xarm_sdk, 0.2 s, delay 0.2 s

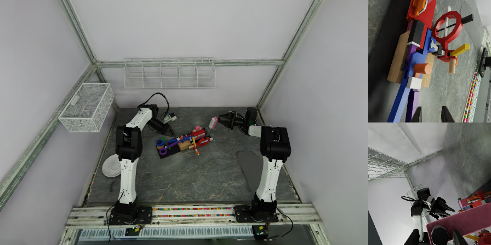R 512 -192 147, 34 94 -9, -34 3 -94, 36. L 406 111 119, -19 -75 -64, -56 -45 69, 22. Camera -114 58 871, 64 -2 -77, -2 -100 1
right.set_servo_cartesian([512.0, -192.4, 147.1, -95.6, 19.2, -21.5])
right.set_gripper_position(334)
left.set_servo_cartesian([405.5, 111.2, 119.0, 132.5, -19.6, -31.4])
left.set_gripper_position(200)

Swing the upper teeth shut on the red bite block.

right.set_servo_cartesian([515.2, -188.6, 142.6, -96.1, 19.3, -22.4])
right.set_gripper_position(344)
left.set_servo_cartesian([405.4, 111.2, 119.2, 132.5, -19.5, -31.4])
left.set_gripper_position(190)
